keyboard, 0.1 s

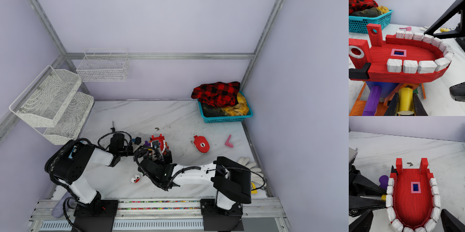R -86 743 344, -17 46 87, 98 -2 20, 91. L -136 793 377, 95 26 17, 19 -5 -98, 17. Camera 883, 0 79 62, 100 -1 0

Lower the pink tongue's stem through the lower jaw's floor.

R> d6 r5 s5 k1 x1 L> x17
